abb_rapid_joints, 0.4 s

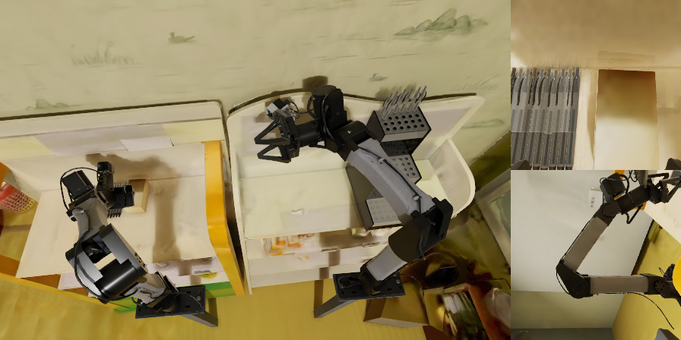R joints 26 92 95 -29 -72 57, 276 7 400, -17 98 -12, 16 -9 -98, 85. L joints 35 86 56 -26 20 28, 333 482 112, 61 3 -79, 3 -100 -1, 91. Camera -139 44 976, 52 -3 -85, -8 -100 -2
T_ROB_R: MoveAbsJ [26.3,92.0,95.4,-28.6,-71.9,56.7], vmax, fine, tool0;
T_ROB_R: g_MoveTo 84.6;
T_ROB_L: MoveAbsJ [35.3,86.0,56.0,-26.3,19.9,27.8], vmax, fine, tool0;
T_ROB_L: g_MoveTo 90.8;

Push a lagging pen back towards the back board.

T_ROB_R: g_MoveTo 84.3;
T_ROB_L: MoveAbsJ [53.2,86.0,72.0,-50.2,27.9,46.9], vmax, fine, tool0;
T_ROB_L: g_MoveTo 91.8;
